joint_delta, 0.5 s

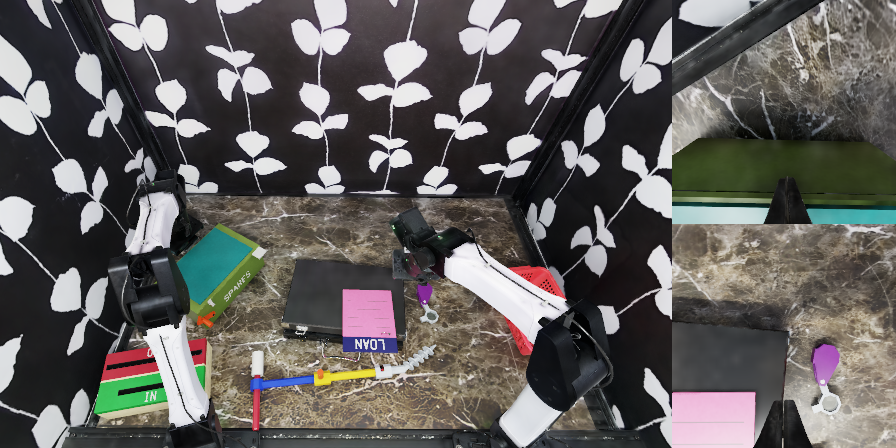R joints 32 98 81 -51 13 29, 359 -133 152, 43 0 -90, -1 -100 -1, 0. L joints 14 128 118 -70 -8 -46, 449 448 106, 11 17 -98, 87 -48 1, 0. Camera -114 51 893, 64 -1 -77, 0 -100 1

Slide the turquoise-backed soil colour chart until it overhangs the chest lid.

L472453435475534488500
